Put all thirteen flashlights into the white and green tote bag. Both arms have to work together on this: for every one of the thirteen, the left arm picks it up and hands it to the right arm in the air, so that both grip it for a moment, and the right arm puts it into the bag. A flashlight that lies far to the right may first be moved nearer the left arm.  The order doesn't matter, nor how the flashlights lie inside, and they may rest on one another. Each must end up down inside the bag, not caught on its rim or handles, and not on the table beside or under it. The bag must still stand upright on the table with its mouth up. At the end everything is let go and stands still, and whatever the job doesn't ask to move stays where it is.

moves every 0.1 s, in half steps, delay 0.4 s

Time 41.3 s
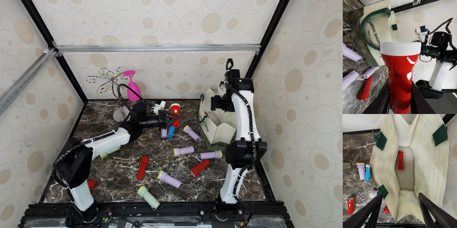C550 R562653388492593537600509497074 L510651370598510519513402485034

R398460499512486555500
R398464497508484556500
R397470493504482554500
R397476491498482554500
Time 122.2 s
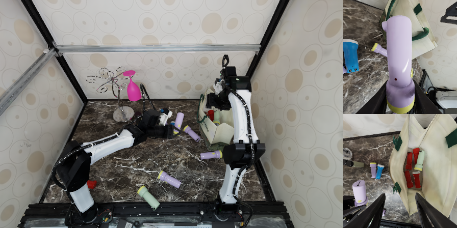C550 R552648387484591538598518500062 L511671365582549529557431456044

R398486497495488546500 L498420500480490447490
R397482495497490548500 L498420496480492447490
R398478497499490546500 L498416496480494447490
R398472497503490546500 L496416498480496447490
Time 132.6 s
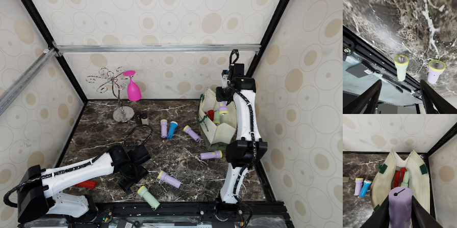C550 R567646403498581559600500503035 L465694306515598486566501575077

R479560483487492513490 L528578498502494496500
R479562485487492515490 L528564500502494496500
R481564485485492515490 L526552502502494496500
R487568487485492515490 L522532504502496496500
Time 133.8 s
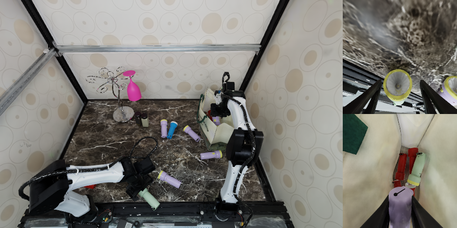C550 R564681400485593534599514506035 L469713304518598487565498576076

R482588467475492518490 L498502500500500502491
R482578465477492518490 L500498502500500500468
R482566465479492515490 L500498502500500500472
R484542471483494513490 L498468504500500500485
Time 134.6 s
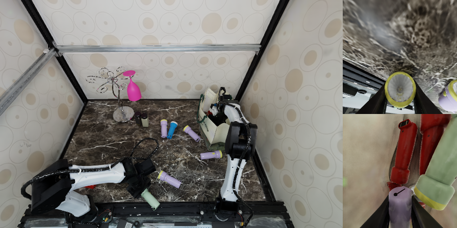C550 R563704396474595516597525508035 L469715303516598486564501577044

R488514475489498509490 L506404532501512484490
R490514477488498507490 L506424522499512486490
R493512480490500505514 L514430525499518480490
R495508484492500503511 L520434533498524474490
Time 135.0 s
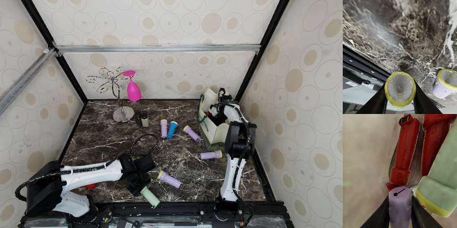C550 R563705396473595516596526509035 L469706305516598487564499577044

R497506488494500502508 L529434540498524468490
R499504492 L537432548500528464490
R500504494 L539436547500532464490
R500502496 L539440543502530466490
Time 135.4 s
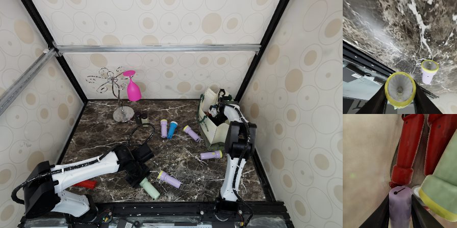C550 R562706394471595514595528509042 L470696311521597488567495574044

R506470496504502494500 L544430551505532460490
R514438493507506489500 L548420559507534453490
R521394490513510481500 L555410570508536447490
R527352490520514475500 L557406574512538445490
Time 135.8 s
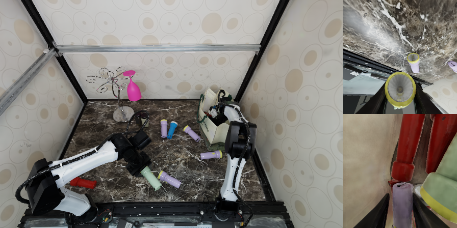C550 R561707393470595512595529508046 L474688320533593486572485568044

R530318496528516470500 L559404570512538443490
R524350502526514474500 L543428541509530457490
R522360498522514474500 L543426541511530455490
R515368489518516475500 L543420547513530453490
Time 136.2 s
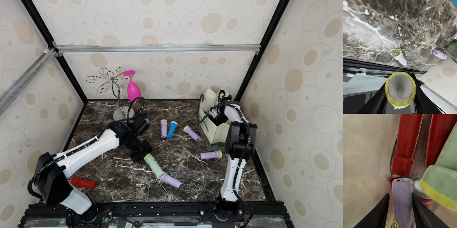C550 R562704390472596510596527506046 L479679332547587485575470559044

R513350487520518471500 L553404569516530445490
R509328485526520468500 L554398578520528440490
R509360485524516474500 L539422545515524455490
R510364477522518476500 L539422539515524455490
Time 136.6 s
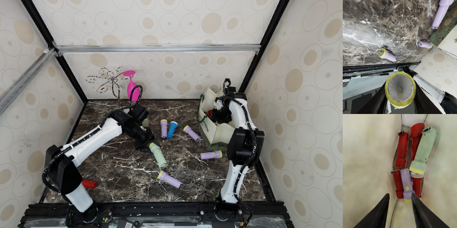C550 R565683390482596521598517503046 L485670341560578482575454548044

R515408479515516481500 L527440518510520465490
R513432489513512485500 L521450513508514471490
R512464493507508489500 L510464501505510480490
R510474495507506491500 L508468497503508482490
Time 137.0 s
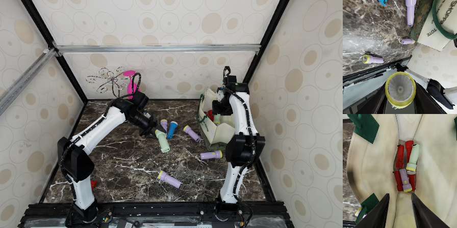C550 R564665390493596529600507500046 L492660354572566482568436536044

R510472501509506491500 L508470499503508484490
R508470505511506491500 L508470499503506484490
R506470506512504493500 L506474502503504486490
R504474504510504495500 L504482502503504490490
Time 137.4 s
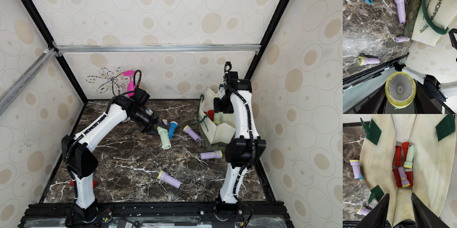C550 R565658387497595530600504497046 L494657356576562480565431532044

R502482502508502497500 L504488504504502494490
R502484502508500499500 L502490504
R500486502506500500500 L502496504
R498492502
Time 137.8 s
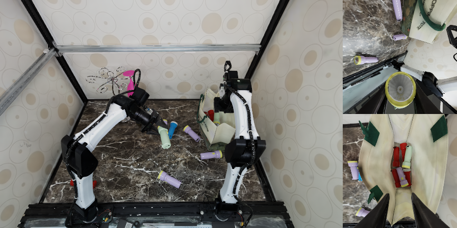C550 R566657388501595531600501495046 L494655355578558478562428531044

hold
R498504504
R500504504
R500504502
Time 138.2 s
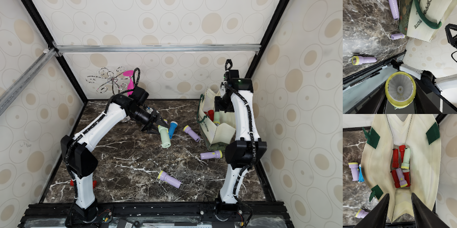C550 R566655387502594534600500494046 L495653355580556478560426530044

R500504500
R500504500
R500504500
R500504500
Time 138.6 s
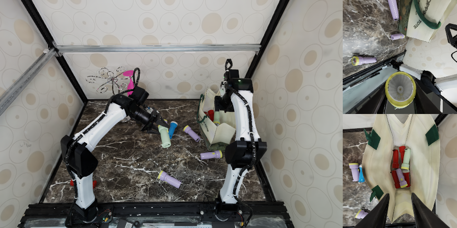C550 R566654388502594535600500494046 L495653355580556478560426529044

R500504500
R500504500
R500504500
R500504500
R500504500
R477500490497498514517 L507500514504502494490
R454496479496496526517 L514496525507504487490
R432492469493494537509 L521494539509506479490
R417486458491492545500 L523490545512510473490
R408480450491490549500 L527484544514512469490
R406474444492492553500 L529480542516512467490
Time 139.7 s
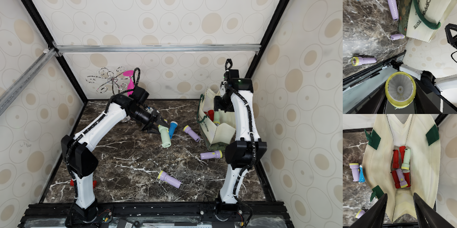C550 R565654388501594535600502494058 L495653356580556478560425529044

R406472444492492553500 L529476540516512465490
R404472447490492553500 L529474540516512465490
R404474451490490555500 L529474542518512465490
R404474452492490555500 L529474542518512465490
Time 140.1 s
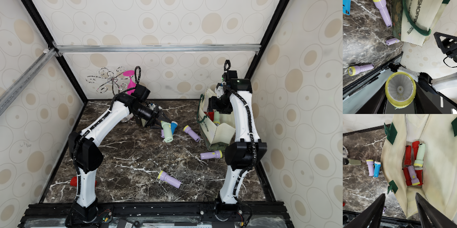C550 R555654384482593532598520497062 L498655364584549479553419524044

R405472454492492555500 L529474542518512465490
R405466458496492554500 L529472542518510465490
R405460460498492556500 L527472544518510465490
R407460462498492556500 L527470544518508465490
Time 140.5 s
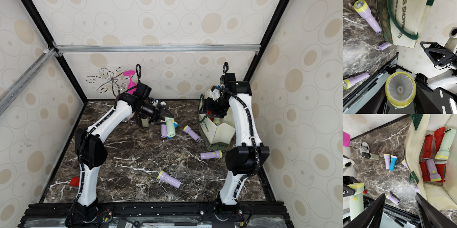C550 R543652377460588526591542498062 L502654372590539479542411517044

R406466468500492554500 L527472544518508465490
R404470475499492550500 L527472544518508465490
R411482486501494540500 L518478529514506475490
R424488499504496530500 L509488513509506483490
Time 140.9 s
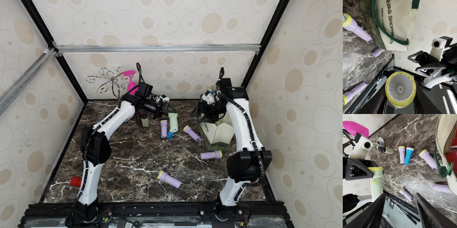C550 R530650371440577521578562497062 L507653379594527479530405509044

R438492506506498524500 L502494502503504492490
R460488507505500518500 L500498498502504494490
R468488508507500514500 L498504498
R474488506507500510500 L498506498
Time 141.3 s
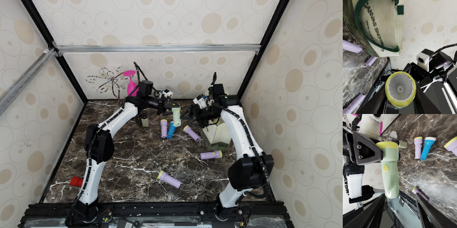C550 R517650366426565517565576497062 L510650386597516480516401501044

R472492502505498508500 L498504498
R476494500504498506500
R478496502504498506500
R482502501
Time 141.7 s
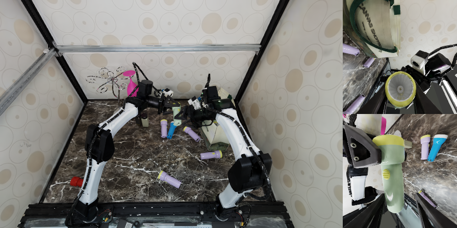C550 R511652368422561517561579497062 L511649386597513479513401500044

R482502501
R484502501
R488498501
R494496500
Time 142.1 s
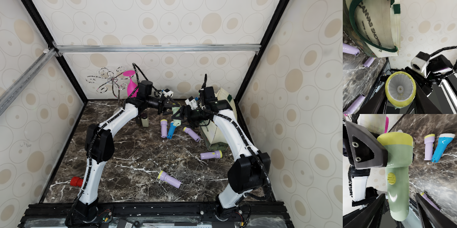C550 R507652368421559517560580498062 L511650386597512478513401500044

R498496502
hold
hold
hold
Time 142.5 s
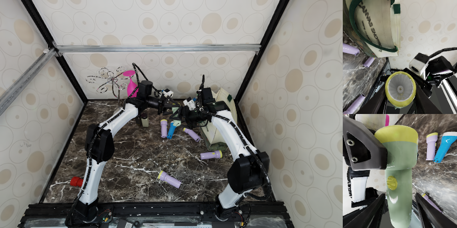C550 R505653368420558517559581498062 L511650386597512478513401500044

R498498498502500500460
R498496498502500500460
R500496498502500500478
R500494498502500500486
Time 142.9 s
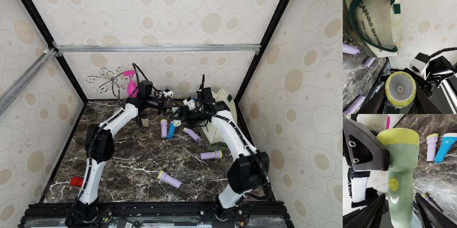C550 R505653369420558518559581499062 L511650386597512478513401500044

R500496498502500500486
R500496498502498500486
R500496498
R500496498
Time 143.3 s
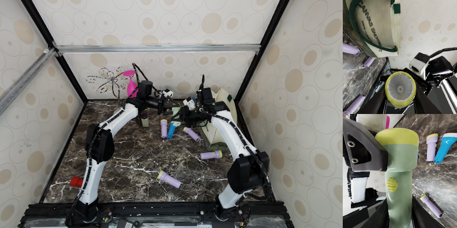C550 R505653369420558518559581499035 L511650386597512478513401500044

R500496498
R500496498
R500496498
R500496498
R500496498
R500496498
R500496498
R500496498
R500496498
R500496498
R500496498
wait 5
L500502502498500502516
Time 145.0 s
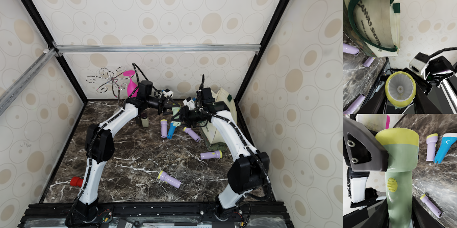C550 R505653368421558518559581499035 L511650386597512477512401499044

L500502502498500502516
L500500502498500500513
R498498504
R498502506496504502490
R498502506496504502490
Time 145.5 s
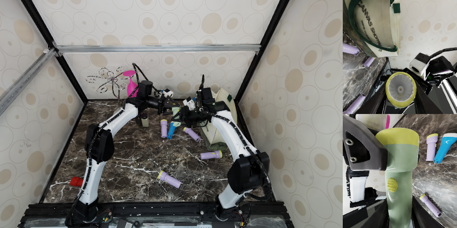C550 R505653368421559517559580501035 L511650386597513478513401500053

R507502510498506498490 L476496504502502498510
R517500515500506494490 L451494509502502500510
R527498520501506488490 L437500486505500514505
R536502524501506484490 L437504460508500526500
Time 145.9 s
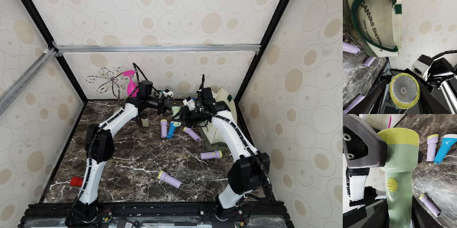C550 R505652368421558517560580502035 L510650386597513478514401501059

R546512531503506480490 L463522424509500539500
R550524533500508476490 L481534401507498550500
R548532529496506474490 L492532388510498553500
R548538525494506472490 L498528382512498555500
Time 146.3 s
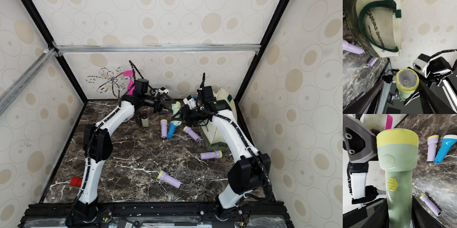C550 R506650368421559518560580502035 L504649388597516481516401497069

R548536525494506472490 L488532389510496555500
R550536525494506472490 L475538401506492556500
R552536524494506472490 L458546413498488556500
R552536524494506472490 L446548420490486555500
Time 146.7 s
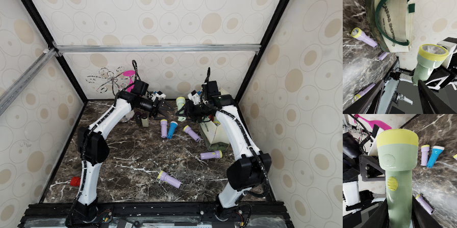C550 R511646372426563523565576504035 L501652377591537484537407494069

R552538524494508472490 L437548424482484553500
R552536524494508472490 L427546425475482550500
R552536524494508472490 L419544427469480548500
R554536526494508472490 L413542428465480545500
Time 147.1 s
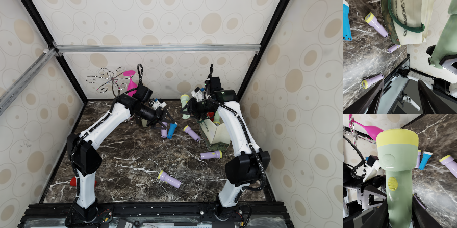C550 R517646375432569526572569504035 L499656363580559488558419492069

R554538526494506472490 L411538430463478543500
R556540524492506472490 L409538430463476543500
R556540524492506474490 L405536432463474543500
R556540522492508474490 L403534435465472541500
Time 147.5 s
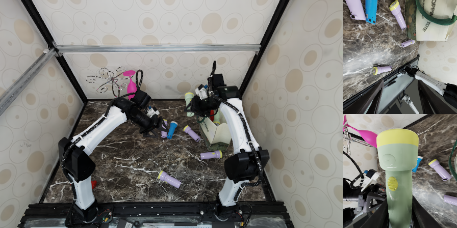C550 R522645378440574530578562504035 L490662354566574488575434504069

R554540522492508472490 L403534433469472540500
R554540524494508472490 L403534433471470540500
R554540526494506472490 L403532435473470542500
R558542526494508472490 L403530437477468542500
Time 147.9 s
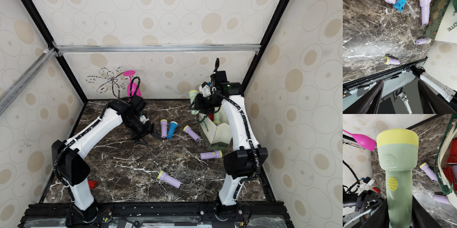C550 R528645381447578533584555503035 L479667347554582483584450521069

R558540526494508472490 L402532439479466542500
R558540524492508472490 L402532439481464541500
R558540526494508474490 L402532441485464539500
R558542526494508474490 L402532443489462539500
